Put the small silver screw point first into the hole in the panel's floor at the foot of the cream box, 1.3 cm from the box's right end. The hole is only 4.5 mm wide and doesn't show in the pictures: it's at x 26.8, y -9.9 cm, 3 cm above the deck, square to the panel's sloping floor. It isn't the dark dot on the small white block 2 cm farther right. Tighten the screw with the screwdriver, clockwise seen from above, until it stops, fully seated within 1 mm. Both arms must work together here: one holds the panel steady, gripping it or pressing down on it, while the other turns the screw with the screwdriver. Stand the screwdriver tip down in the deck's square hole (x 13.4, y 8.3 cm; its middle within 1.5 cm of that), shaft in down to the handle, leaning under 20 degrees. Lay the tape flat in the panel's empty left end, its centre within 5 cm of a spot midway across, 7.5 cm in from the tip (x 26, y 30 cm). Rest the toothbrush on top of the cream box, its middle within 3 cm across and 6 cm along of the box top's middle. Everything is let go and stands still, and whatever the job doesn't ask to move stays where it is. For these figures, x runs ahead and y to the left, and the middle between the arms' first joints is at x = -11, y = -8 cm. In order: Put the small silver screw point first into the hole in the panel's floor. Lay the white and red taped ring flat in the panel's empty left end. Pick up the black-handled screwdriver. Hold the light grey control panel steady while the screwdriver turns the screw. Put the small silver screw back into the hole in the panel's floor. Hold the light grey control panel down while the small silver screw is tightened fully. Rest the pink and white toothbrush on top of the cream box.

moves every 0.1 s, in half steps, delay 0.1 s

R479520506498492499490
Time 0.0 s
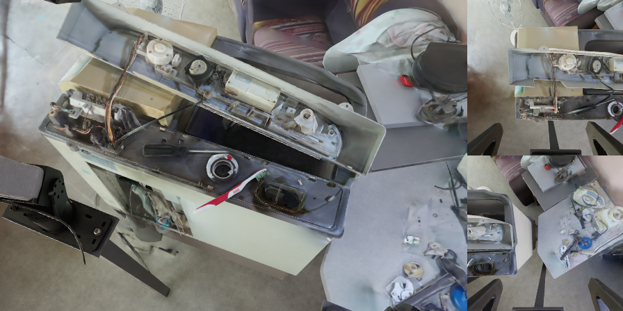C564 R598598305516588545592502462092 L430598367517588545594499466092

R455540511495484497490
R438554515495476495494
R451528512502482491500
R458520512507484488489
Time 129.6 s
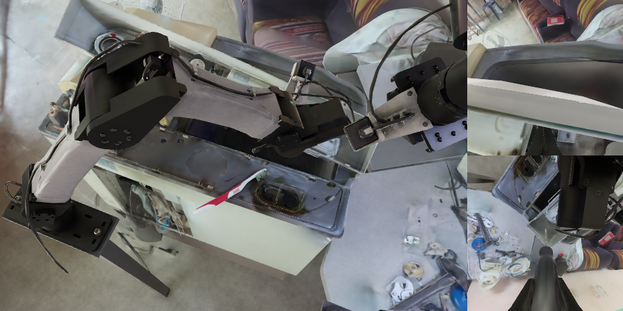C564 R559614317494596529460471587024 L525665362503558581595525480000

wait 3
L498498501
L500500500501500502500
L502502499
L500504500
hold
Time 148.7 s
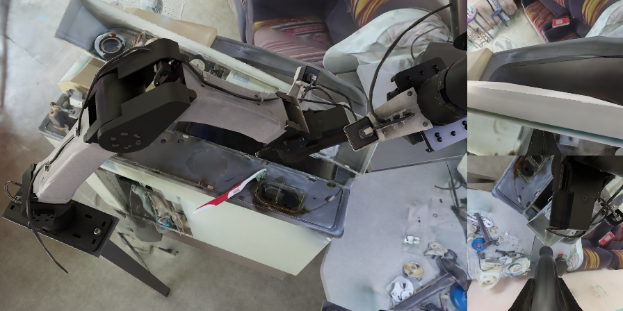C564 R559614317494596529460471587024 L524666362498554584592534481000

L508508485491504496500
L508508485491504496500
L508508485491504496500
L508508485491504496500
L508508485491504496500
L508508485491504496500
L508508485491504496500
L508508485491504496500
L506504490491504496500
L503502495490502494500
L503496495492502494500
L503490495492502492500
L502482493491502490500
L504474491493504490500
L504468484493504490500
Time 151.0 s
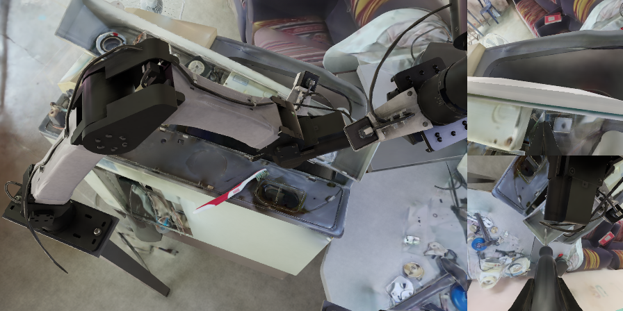C564 R559614317494596529460471587024 L524665357503558581592530475000

L501454502502500493500
L499456504504498493500
L501460510505498495500
L500466516507496494500
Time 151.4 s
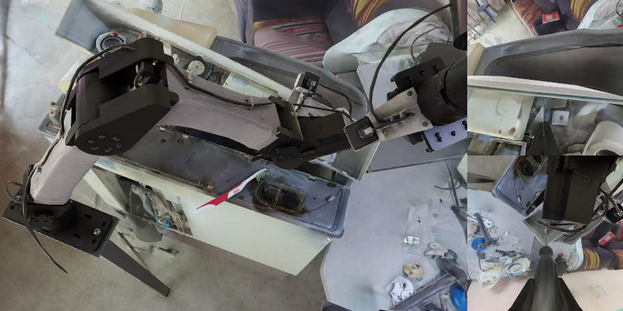C564 R559614317494596529460471587024 L524663355505560580592529473000

L501476518507496494500
L500482516505496495500
L502486514505496496500
L501488512505496496500
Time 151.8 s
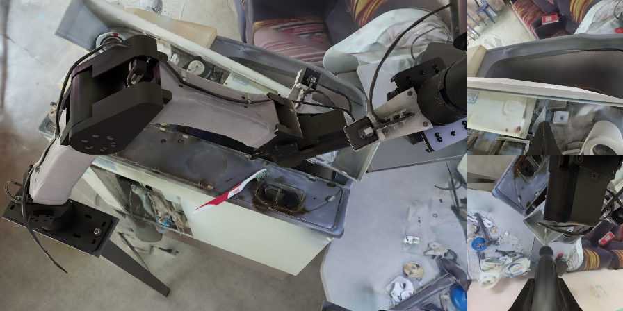C564 R559614317494596529460471587024 L525661355506559580592528473000

L501488512505496496500
L503490512505496496500
L503492510
L504494505
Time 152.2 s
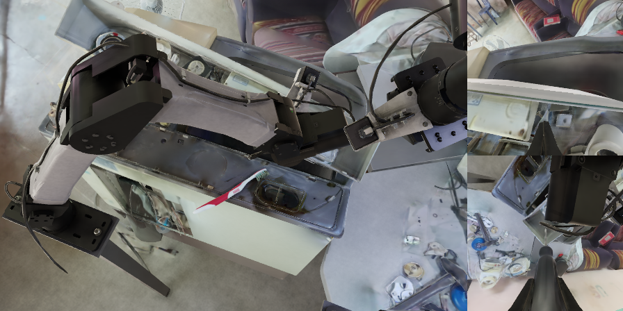C564 R559614317494596529460471587024 L524660356505558581592529474000

L504496501
L506498500
L504500499
hold
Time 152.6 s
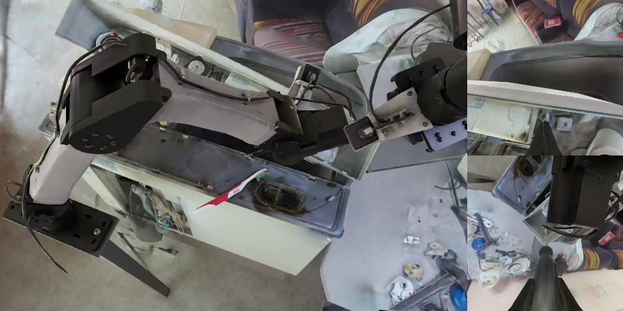C564 R559614317494596529460471587024 L524659356505557582593528475000

L499506498
L499506498
L499506498
L499506498
L499506498
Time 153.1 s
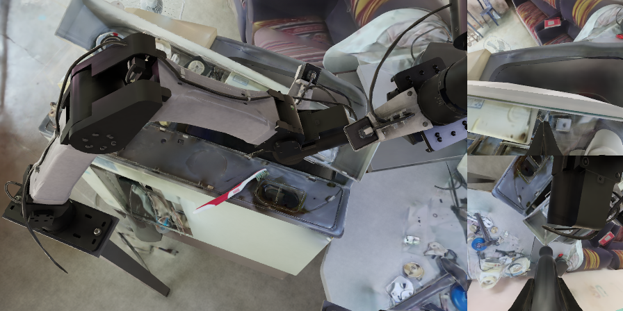C564 R559614317494596529460471587024 L525659356505557582593527475000

L499506498
L499492490496504499500
L499478482495504495500
L499466473492506494500
L497456468489508491500
L496458457488508493500
L493468446487508497500
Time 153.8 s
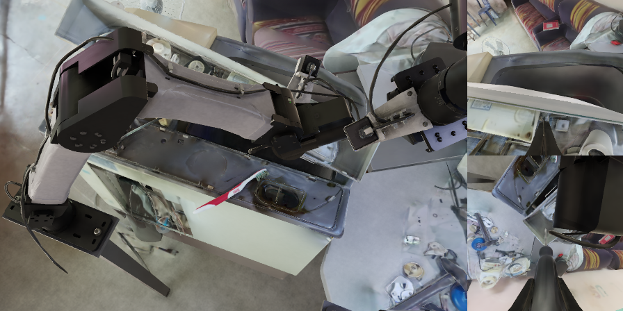C564 R559614317494596529460471587024 L525653356508557582594522475000

L488484437488508503500
L489492439489506505500
L489492445490504503500
L489492462492504502500
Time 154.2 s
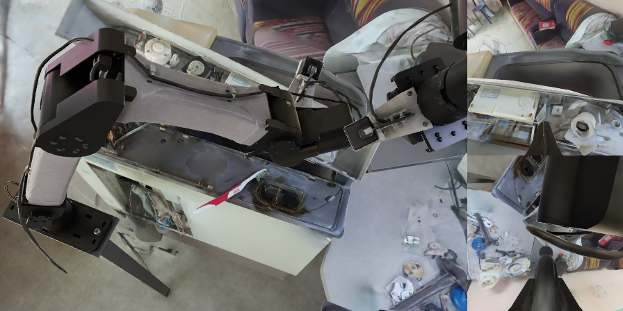C564 R559614317494596529460471587024 L525649349511558580594521473000

L491488467494502500500
L494486471494502500500
L493486469494504502500
L496488472494504502500
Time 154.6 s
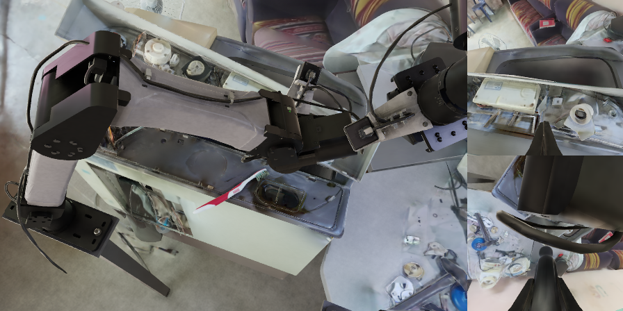C564 R559614317494596529460471587024 L524648346510559580594521473000

L498488478496504499500
L500488484
L500488485
L500490485
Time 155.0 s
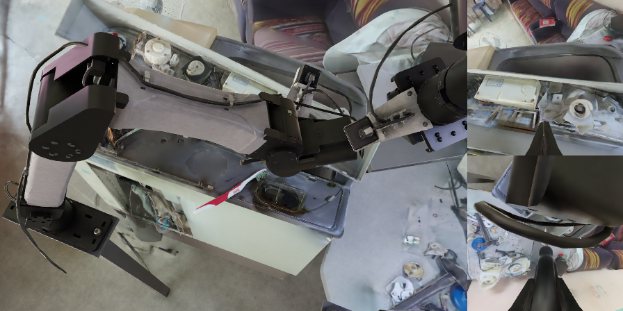C564 R559614317494596529460471587024 L523648345510560580594521473000

L500490485496504501500
L501492487
L501498489
L503500495
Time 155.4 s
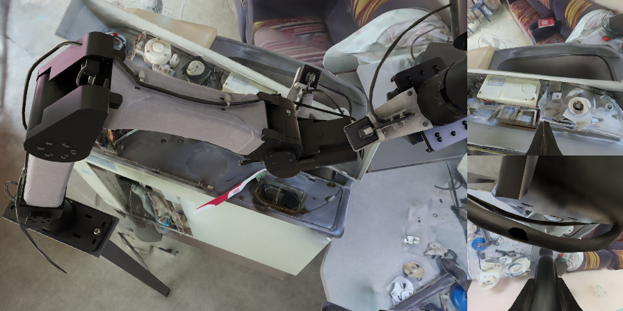C564 R559614317494596529460471587024 L523647343511560579594521472000

hold
hold
hold
hold
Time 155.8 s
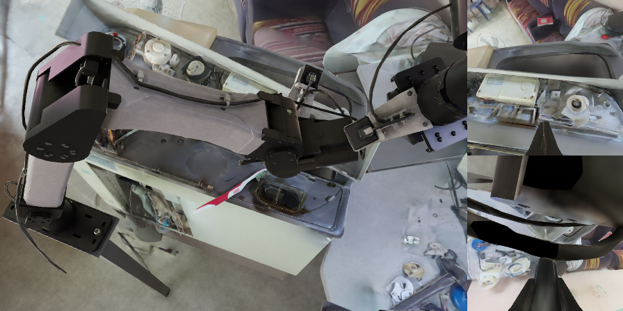C564 R559614317494596529460471587024 L523647343511561578593520471000

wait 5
L478500510
L458496520
L438492530
L434490537498502499500
L431482544493506498500
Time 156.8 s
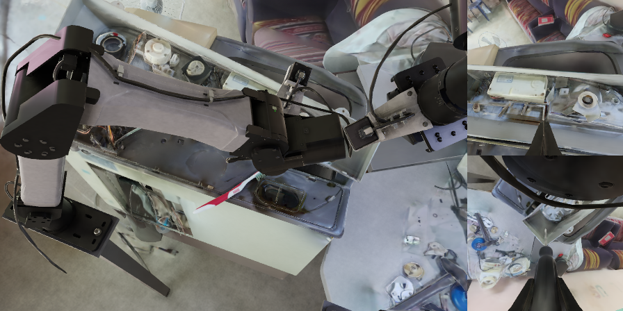C564 R559614317494596529460471587024 L517645344511561578593521470000

L431476542489510497500
L434468537485516498500
L436466532483520499500
L458486522485518500500
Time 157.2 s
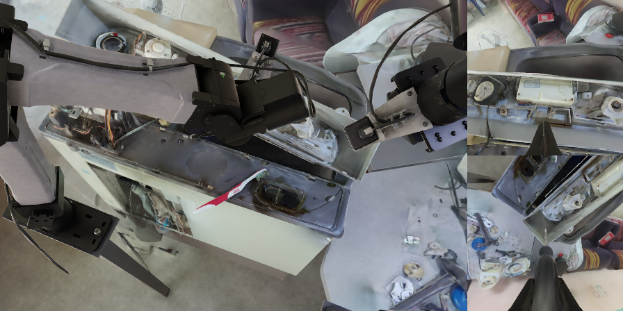C564 R559614317494596529460471587024 L505638350515565574593516467000

L455500523484520502500
L449510525480522504500
L457514523485518504500
L456510527484520500500
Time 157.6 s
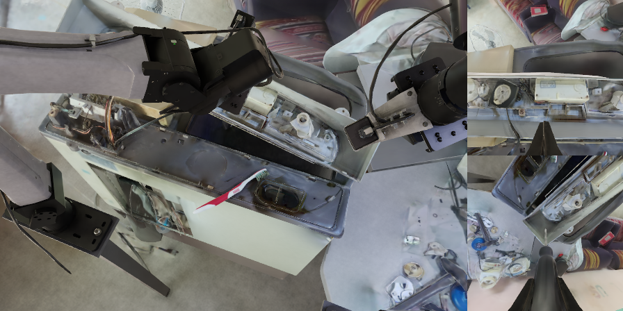C564 R559614317494596529460471587024 L496633354519571568591513461000

L452518528481524499500
R486502510504496505490 L438530536477526500500
R471502521507492510490 L431524544479526498500
R459504530513488515490 L445524542478530496500
